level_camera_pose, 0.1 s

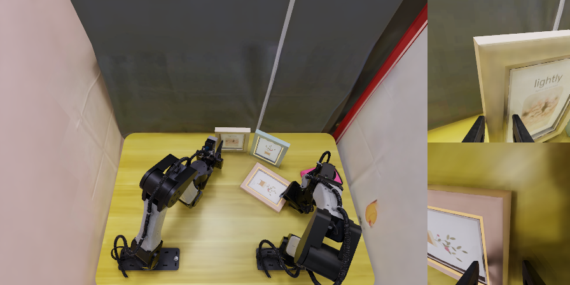R 270 945 309, -31 93 21, 74 38 -55, 43. L 14 870 511, 39 1 92, 92 -2 -39, 27. Camera 966, 0 86 51, 100 0 0
R567736327469593521574538445043 L504718378539501592592498461027

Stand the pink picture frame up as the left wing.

R567736327469593521574538445039 L504718378539501592592498461000
